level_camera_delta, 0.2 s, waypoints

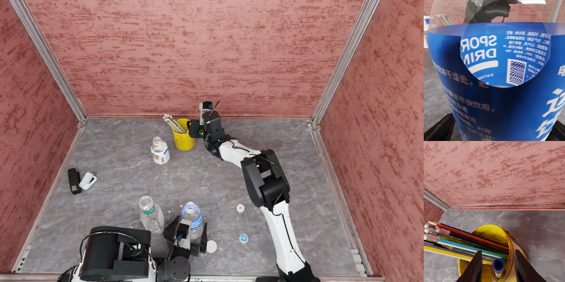R -73 748 708, -53 36 77, 82 46 35, 34. L -61 812 308, 25 10 96, 97 1 -25, 91. Camera 886, 1 77 63, 100 -1 0

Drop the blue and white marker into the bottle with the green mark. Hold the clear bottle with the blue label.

R500500500500500500498 L502500499499502500500
